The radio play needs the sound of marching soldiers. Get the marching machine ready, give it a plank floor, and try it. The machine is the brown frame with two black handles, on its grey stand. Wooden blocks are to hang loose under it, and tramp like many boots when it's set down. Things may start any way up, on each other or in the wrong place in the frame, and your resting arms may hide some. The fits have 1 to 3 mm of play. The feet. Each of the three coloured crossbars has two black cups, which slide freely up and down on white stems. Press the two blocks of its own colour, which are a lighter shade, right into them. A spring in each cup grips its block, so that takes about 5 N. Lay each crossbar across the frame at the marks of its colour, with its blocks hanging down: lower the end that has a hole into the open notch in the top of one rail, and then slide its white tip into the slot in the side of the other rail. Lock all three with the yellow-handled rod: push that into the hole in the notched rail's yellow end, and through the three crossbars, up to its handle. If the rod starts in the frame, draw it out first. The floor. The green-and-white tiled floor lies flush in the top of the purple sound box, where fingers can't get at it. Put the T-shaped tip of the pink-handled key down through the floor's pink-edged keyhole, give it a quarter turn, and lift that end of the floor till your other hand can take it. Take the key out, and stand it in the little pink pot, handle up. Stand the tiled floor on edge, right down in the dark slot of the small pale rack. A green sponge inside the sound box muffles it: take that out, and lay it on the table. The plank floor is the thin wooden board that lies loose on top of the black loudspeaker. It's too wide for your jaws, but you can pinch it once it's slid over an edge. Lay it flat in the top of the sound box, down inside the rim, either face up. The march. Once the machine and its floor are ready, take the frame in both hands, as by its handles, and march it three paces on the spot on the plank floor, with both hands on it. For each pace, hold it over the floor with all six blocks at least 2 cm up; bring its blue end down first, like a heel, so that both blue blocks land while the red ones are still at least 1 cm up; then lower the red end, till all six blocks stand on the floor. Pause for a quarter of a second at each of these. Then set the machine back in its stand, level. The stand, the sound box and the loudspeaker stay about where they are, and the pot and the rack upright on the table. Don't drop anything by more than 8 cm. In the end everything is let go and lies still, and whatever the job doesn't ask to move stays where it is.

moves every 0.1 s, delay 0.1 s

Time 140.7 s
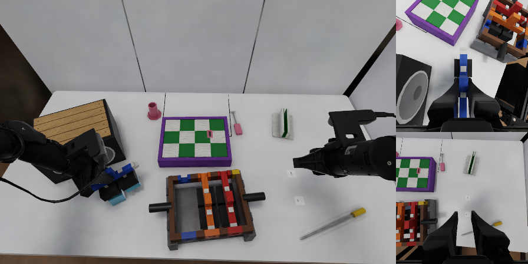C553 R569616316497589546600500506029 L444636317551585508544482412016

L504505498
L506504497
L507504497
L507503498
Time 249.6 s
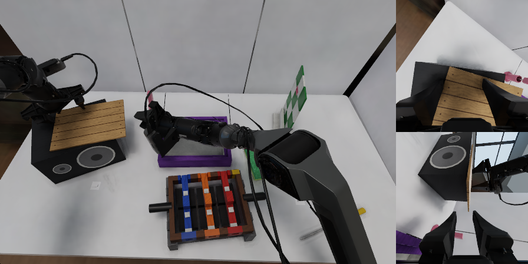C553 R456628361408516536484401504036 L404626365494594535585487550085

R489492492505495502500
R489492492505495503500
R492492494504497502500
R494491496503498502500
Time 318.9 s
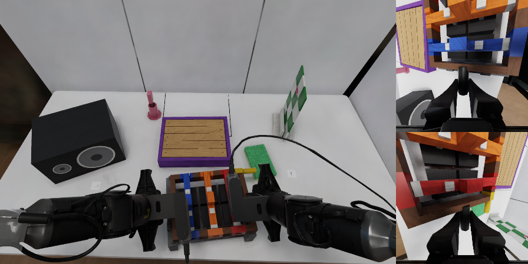C553 R538639305493586550491450586021 L477640298514593535510533406022

R498508503 L496509502
R499510502 L497510501
R499510501 L497510500
R499508500 L498508500
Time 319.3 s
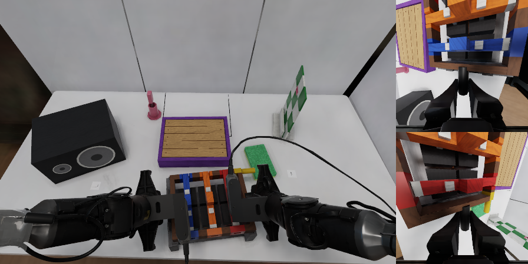C553 R537641306493586551491449585021 L476641299513593535510534407022

R500507500 L498507499
R501507499 L498506499
R501507499 L498505499
R500507499 L498505499
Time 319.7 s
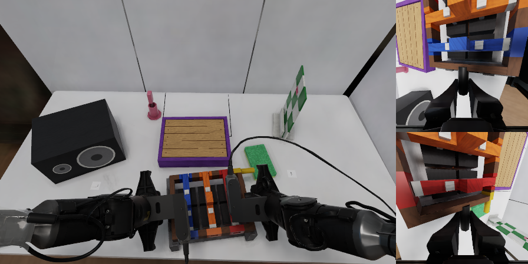C553 R537641306492585551491448585021 L476642299513592536510535407022

R501506499 L499504499
R501504499 L499504499
R501503499 L499503499
R501503499 L499503499
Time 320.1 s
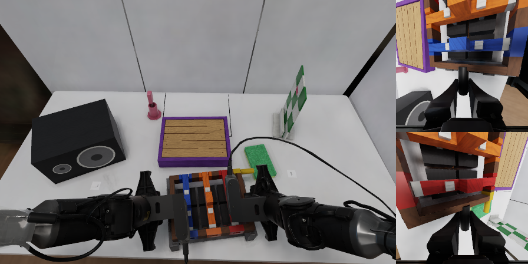C553 R537642306492586551491448585021 L476642299513592536510534407021

R501503499499501499529 L499503499499501500529
R501503499499501499529 L499503499499500500529
R501503499499500499522 L498503499499501501522
L495503498
L494502498
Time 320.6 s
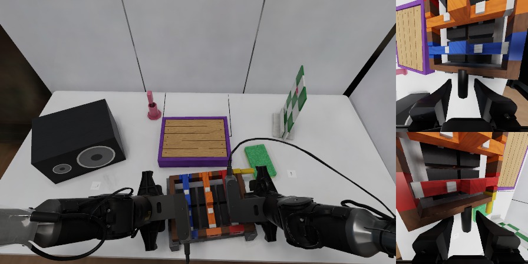C553 R537643306493586550491449586049 L477642299516592535510534406049

L494502499
L495501499
R504482492501500499500 L494483493500499502500
R507466484502499498500 L493464487501498501500
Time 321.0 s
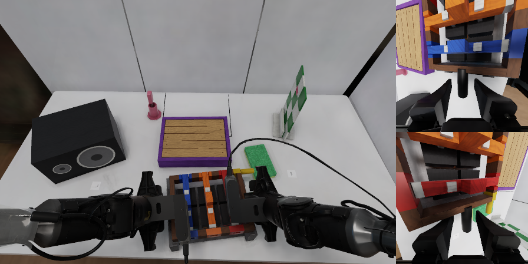C553 R537643306493586550491450586049 L477643299515592535508534406049

R509456477 L494451483
R509453475 L497446482
R506467484 L499462488
R504482493 L501479494
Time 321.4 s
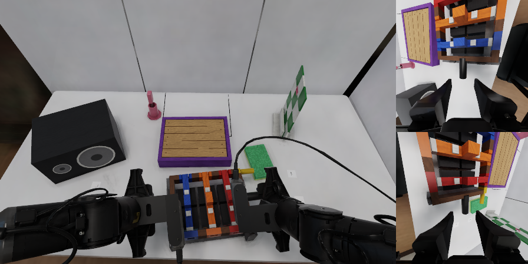C553 R539630298494586551489448585049 L473630294512593536510535407049

R501492499 L503490498
R499494501 L504492500
R499494502 L505492500
R498494502 L505492500501501497500
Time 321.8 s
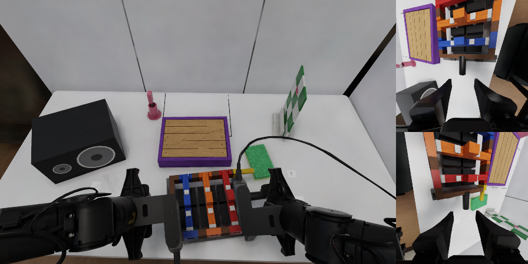C553 R540628297495586551489449585049 L472628293511593535510535407049

R499495501 L504494500
R500497501 L503496500
L502498500
hold
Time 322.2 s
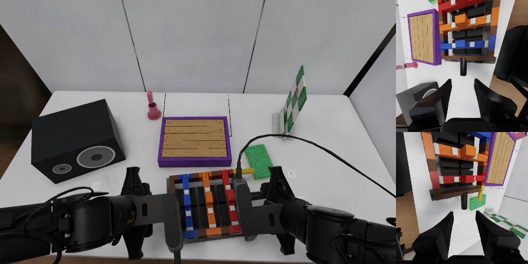C553 R539627297494586551490448585049 L473626293513592536510535407049

hold
hold
hold
hold
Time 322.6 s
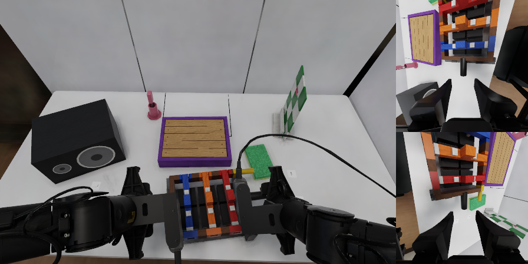C553 R539627297494586551490448585049 L474626293513592536510535407049

hold
hold
hold
hold
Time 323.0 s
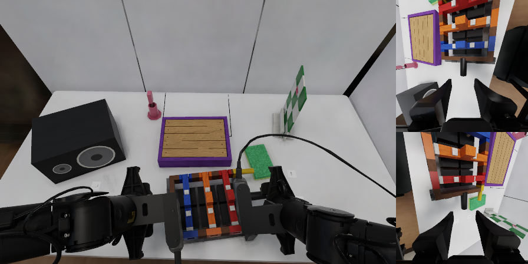C553 R539627297494586551490448585049 L474626293513592536510535407049

hold
hold
hold
hold
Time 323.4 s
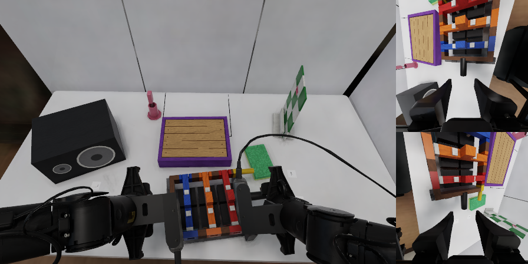C553 R539627297494586551490448585049 L474626293513592536510535407049

done
